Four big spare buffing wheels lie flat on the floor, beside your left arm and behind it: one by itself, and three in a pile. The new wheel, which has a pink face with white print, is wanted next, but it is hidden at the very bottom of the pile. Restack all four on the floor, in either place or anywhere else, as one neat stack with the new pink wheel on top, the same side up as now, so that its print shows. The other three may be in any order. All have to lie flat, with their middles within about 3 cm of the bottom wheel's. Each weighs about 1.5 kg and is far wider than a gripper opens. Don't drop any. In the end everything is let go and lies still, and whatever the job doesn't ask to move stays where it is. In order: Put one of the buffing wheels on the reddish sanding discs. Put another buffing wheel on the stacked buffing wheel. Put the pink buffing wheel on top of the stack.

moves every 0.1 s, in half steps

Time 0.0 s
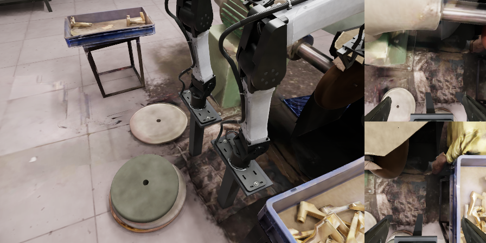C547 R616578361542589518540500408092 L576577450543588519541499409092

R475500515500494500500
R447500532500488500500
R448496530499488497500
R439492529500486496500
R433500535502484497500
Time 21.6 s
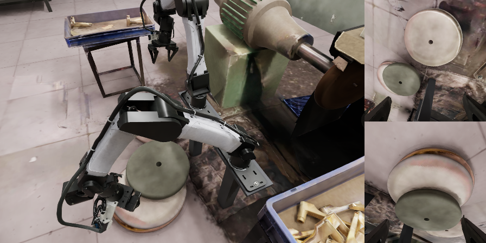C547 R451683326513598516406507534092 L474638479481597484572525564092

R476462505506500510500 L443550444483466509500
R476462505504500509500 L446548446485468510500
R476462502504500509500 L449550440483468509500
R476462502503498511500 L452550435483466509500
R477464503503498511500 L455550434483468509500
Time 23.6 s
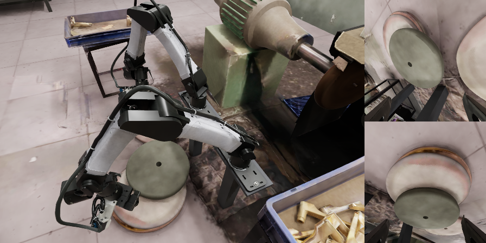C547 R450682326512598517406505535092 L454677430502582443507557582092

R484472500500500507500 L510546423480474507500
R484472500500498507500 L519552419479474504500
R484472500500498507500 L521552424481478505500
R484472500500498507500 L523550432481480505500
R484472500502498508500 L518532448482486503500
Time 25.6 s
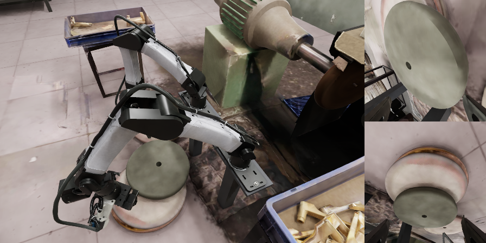C547 R449680326510598518406504535092 L461698411514574434489567573092

R493488500 L495502493495500504500
R496492500 L495502493495500504500
R497496501 L495502493495500504500
L498502492494500503500
L498502492494500503500
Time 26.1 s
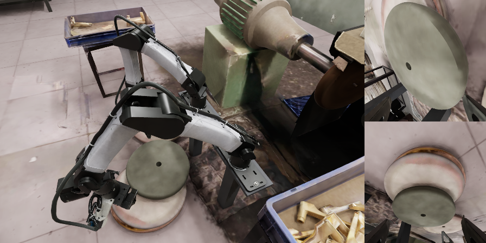C547 R448678326509598518406502535092 L461698411514574434488568573092

L498502492
L497500494
L496500495
L496502495
L498502496
L498502496
L498502496
L498502496
L498502496
L495500497
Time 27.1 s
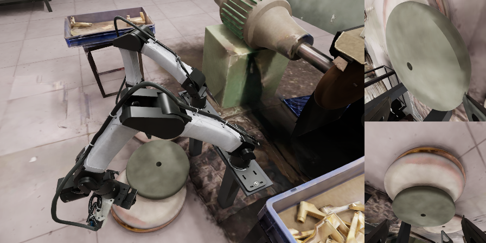C547 R448678326509598518406502535092 L461698410514572432488569571092

L494500499
L494500499
L496500500
L496500500
L496500500
L493522508495492497500
L489542515491486492500
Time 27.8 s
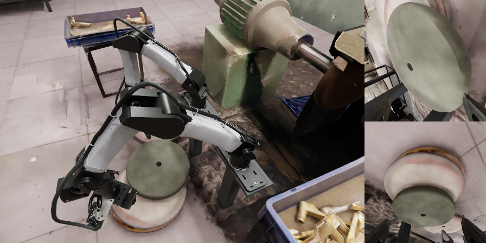C547 R448678326509598518406502535092 L460700410516570431488571569092

L485562521485476494500
L482568527481470496500
L485576526478466501500
L492584525475466504500
L519568495480474502500
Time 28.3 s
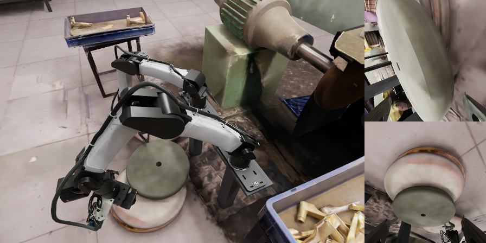C547 R448678326509598518406502535092 L457715412533555423484583553092

L539552469486482501500
L538522467492488498500
L506500469499492506500
L482482471502496513500
L490474466500498507500
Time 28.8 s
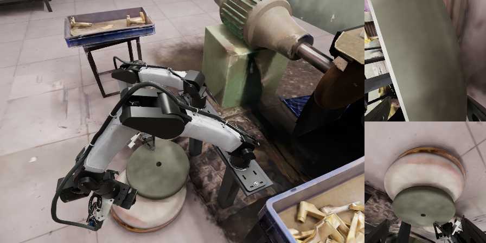C547 R448678326509598518406502535092 L463720405537553424478585548092

L489472468501502505500
L484456479502504504500
L485438489500506500500
L476430498499506502500
L474420497497508501500
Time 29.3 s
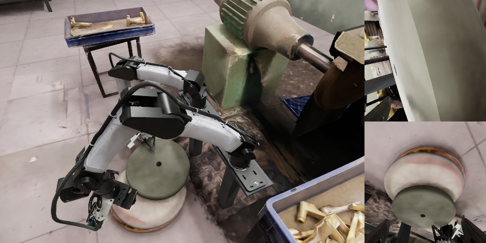C547 R448678326509598518406502535092 L463715402536554424476584548092

L475414495497508501500
L475406492497508501500
L477398489497508501500
L479394485496508500500
L483394481496508500500
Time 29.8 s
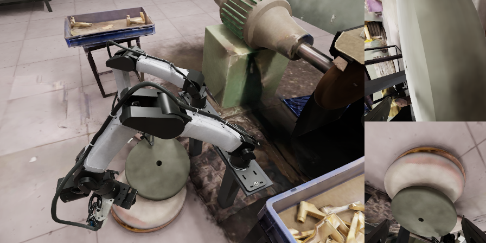C547 R448678326509598518406502535092 L463703401536554424476584548092

L486396480496508502500
L490402478497508501500
L489406475497508501500
L489416475496508500500
L491422476496508500500
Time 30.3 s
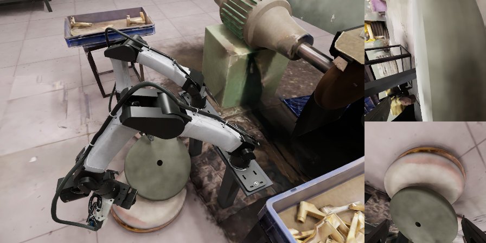C547 R448678326509598518406502535092 L465691397536554424476584548092

L490434481496508500500
L491442483496510500500
L488452488496510500500
L487458490496508500500
L486462492496508500500
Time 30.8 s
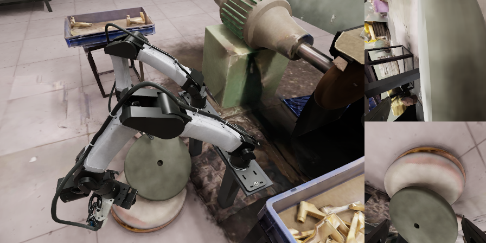C547 R448678326509598518406502535092 L465687396536554424476584548092

L486464492496508500500
L486464492496508500500
L486462492496508500500
L486462492496508500500
L486464492496508500500
L486454487497508501460
L487444486497508501460
L491442483497508501460
L491448483497508501460
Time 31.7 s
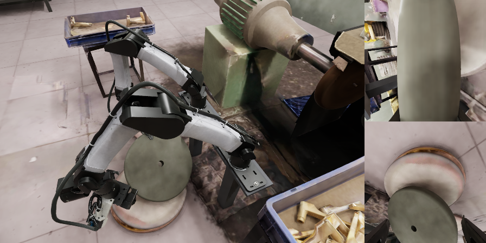C547 R448678326509598518406502535092 L465685395535555424475584549044

L490452485497510501460
L491450483497510501460
L492446482496510500460
L493444480496510500460
L493428475504510505490
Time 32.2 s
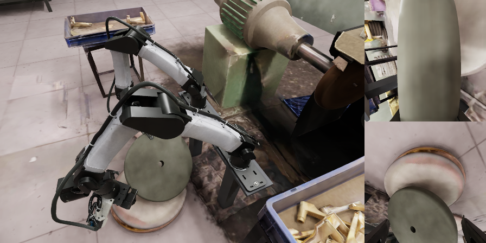C547 R448678326509598518406502535092 L466683394535558426473581551043

L495414469515512511490
L498400464523512516490
L500396461529514517490
L504402458532516516490
L507408453533518515490
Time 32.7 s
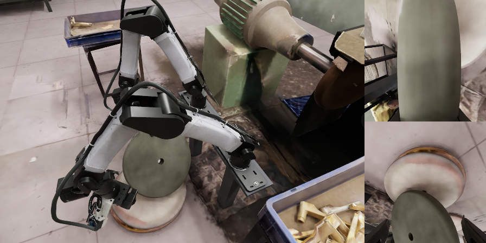C547 R448678326509598518406502535092 L468669389526579444459561568043

L509418452533520515490
L510424450533520515490
L511436453527522513490
L510446455523522511490
L511458458504520500490
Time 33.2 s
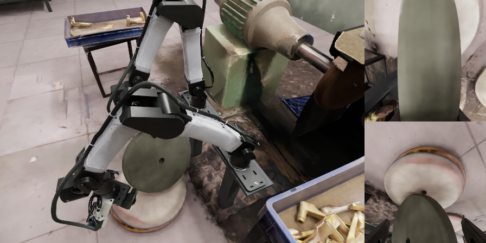C547 R448678326509598518406502535092 L471660382516593467454536581043

L509464457487518490490
L500454449471514490490
L492438435459510490490
L494424418447508488490
L496412400435506488490
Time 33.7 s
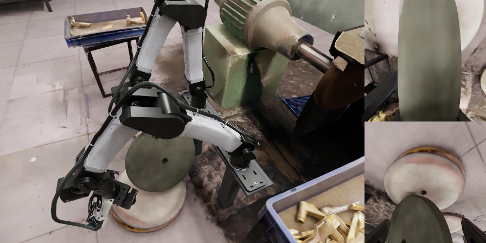C547 R448678326509598518406502535092 L474659380520592467460539583043

L488402393424510488490
L483392390417514487490
L468386407417522487490
L455382423415530487490
L437388445418540489490
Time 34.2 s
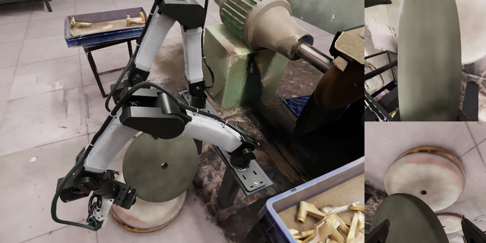C547 R448678326509598518406502535092 L474654375522582447472557577043

L424396460423546492490
L416402477426548496490
L411404485428550500490
L408404495430548505490
L408402502431548511490
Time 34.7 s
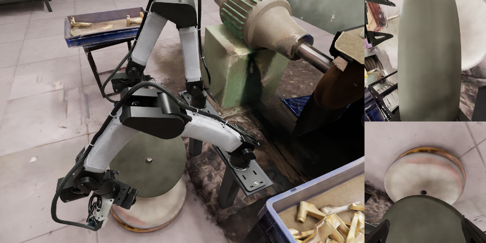C547 R448678326509598518406502535092 L464654384507576436498564576043

L423400485435536513490
L424400491437534517490
L422402499436536518490
L427402494438532519490
L425404505440536523490
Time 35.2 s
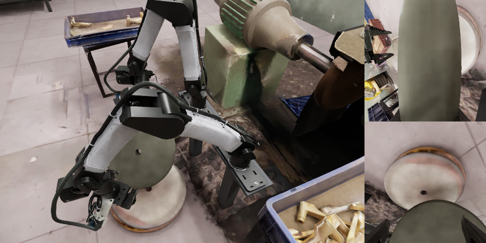C547 R448678326509598518406502535092 L458655394494575434515566574043

L420404514442538529490
L426404508442534529490
L430406517443534530490
L436408523443536530490
L439408513443530530490
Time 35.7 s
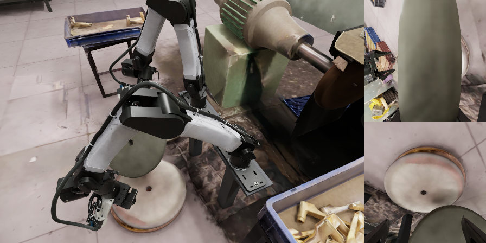C547 R448678326509598518406502535092 L454657407479575437530567568043

L448412518445534531490
L453418526447538532490
L453416514448532534490
L451416520450534538490
L455418525452536539490
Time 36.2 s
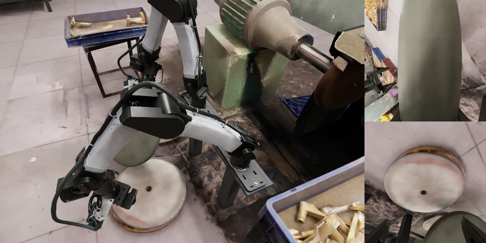C547 R448678326509598518406502535092 L453659419466575443544567561043

L459416515450532538490
L458416524454534540490
L458418533456534544490
L457416526458530545490
L459416534460532549490
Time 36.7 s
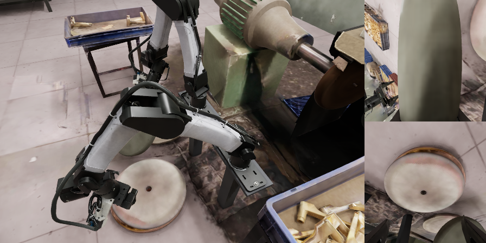C547 R448678326509598518406502535092 L455661432455575451556566549043

L462416541462534550490
L460416532463532552490
L462416541467532553490
L467416545468534555490
L468416535468530555490
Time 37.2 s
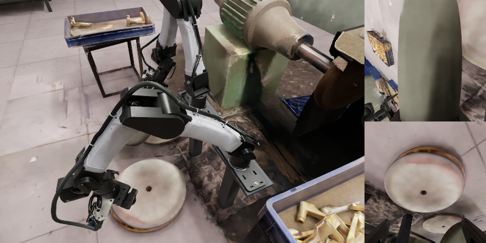C547 R448678326509598518406502535092 L459663444445574461566567535043

L470418543472532556490
L475418548476532558490
L472418539475528559490
L477424544479530560490
L480424551483532562490
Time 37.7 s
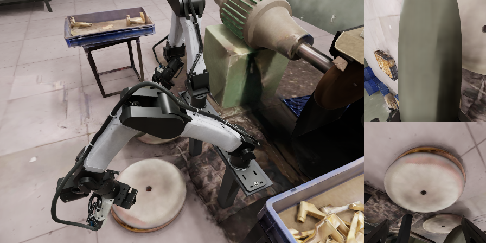C547 R448678326509598518406502535092 L466666456438574473571567521043

L477422544484528563490
L480426546486528564490
L483432546487528566490
L473426531487522566490
L471432527491518567490
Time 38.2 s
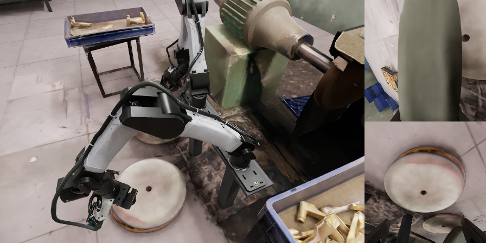C547 R448678326509598518406502535092 L474671465434574485574567507043

L465436524494514570490
L463446539501510577490
L461448556508506581490
L463454555512504579490
L470456552515506578490
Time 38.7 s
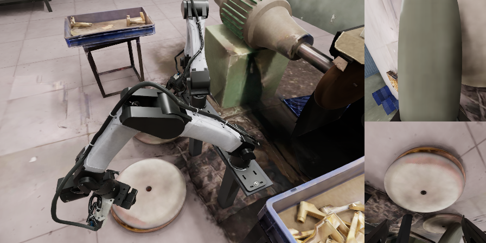C547 R448678326509598518406502535092 L479682468428568488568573499043

L469444545516506572490
L481456537514506564490
L492470534512506555490
L499478534512506551490
L506488534514508547490
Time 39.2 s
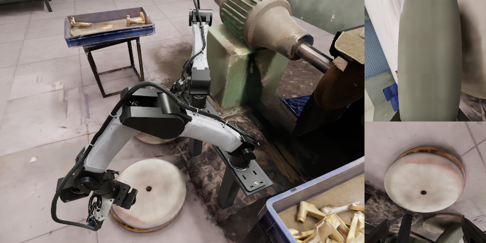C547 R448678326509598518406502535092 L482689469419557489558582497043

L509492533516506544490
L509494533515508539490
L502486532516508532490
L501484531515508530490
L501486533512508528490
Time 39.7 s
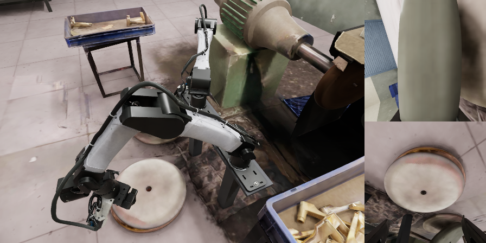C547 R448678326509598518406502535092 L486695469413548489549587498043

L502488532512508528490
L502486532511510525490
L502484529512510523490
L499478530511510520490
L499478530510510519490
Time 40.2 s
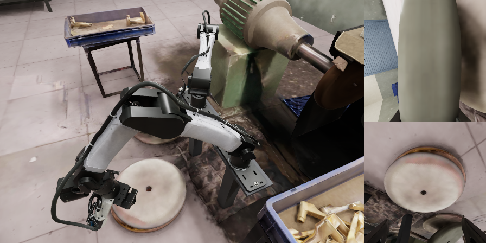C547 R448678326509598518406502535092 L487698470411544490544590499043

L501480531509510521490
L502482529509512521490
L500480528509512521490
L498476527508512518490
L497472529508512518490
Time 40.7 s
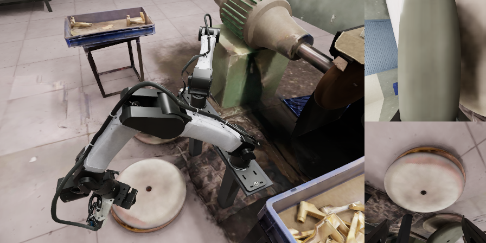C547 R448678326509598518406502535092 L488700470409541490541591499043

L496472528507512516490
L496470528507512516490
L496470528507512516490
L497470526506512517490
L497470526506512517490
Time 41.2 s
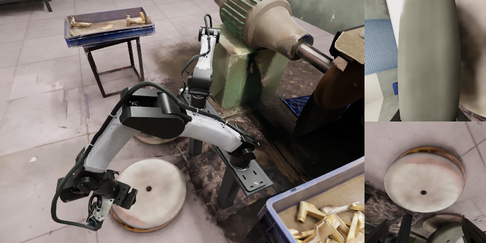C547 R448678326509598518406502535092 L488700470409541490541591500043

L496470528505512515490
L494468526505512515490
L495468525504512516490
L497470521505510515540
L500472516507510516540
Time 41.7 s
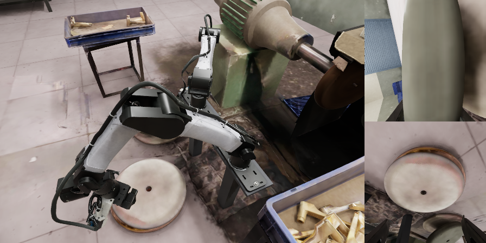C547 R448678326509598518406502535092 L488700470409540490541591501065

L499480518504508516540
L498486520503508515511
L494496522503506511506
L490500522504502509500
L487510522502500504500
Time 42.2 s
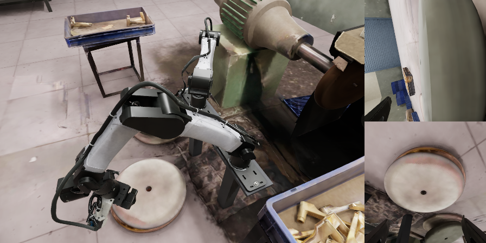C547 R448678326509598518406502535092 L489704472409540490540592504092

L487516522503500499500
L482522503498498492500
L479524485489500487500
L483528478486502480500
L486528476485504478500
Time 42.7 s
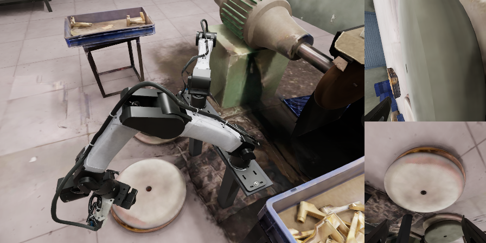C547 R448678326509598518406502535092 L489714475417554490553584513092

L488522477484504479500
L487516479483504481500
L488490509495506485500
L489468540506506490500
L497462554507508495500
